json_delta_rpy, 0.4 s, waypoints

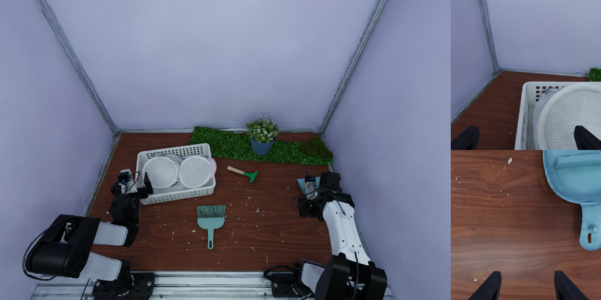R 234 -359 97, 33 -2 -94, 1 -100 2, 55. L 347 323 146, 97 22 -6, 22 -97 -3, 93. Camera -129 -53 884, 64 1 -77, 1 -100 -1

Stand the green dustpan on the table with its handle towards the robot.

{"right": {"position": {"x": 29.2, "y": -100.9, "z": 11.3}, "rotation": {"roll": 1.7, "pitch": 0.0, "yaw": 5.7}, "grip": 0.65}}
